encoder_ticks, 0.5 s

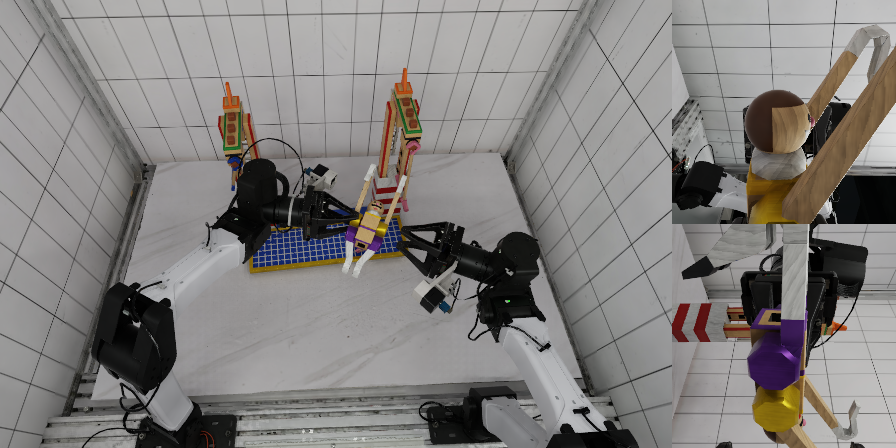R joints 2 58 36 27 -65 -85, 273 -145 313, 40 91 3, -2 -3 100, 53. L joints -28 101 78 14 71 -81, 321 -47 313, -16 -99 -5, -2 -5 100, 26. Camera -99 -2 933, 55 -2 -83, -4 -100 0
2066,2704,2463,2353,1312,1075,53,1733,3194,2937,2213,2856,1124,26

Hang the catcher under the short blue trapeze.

2106,2524,2411,2341,1406,1268,65,1733,3194,2937,2213,2856,1124,0
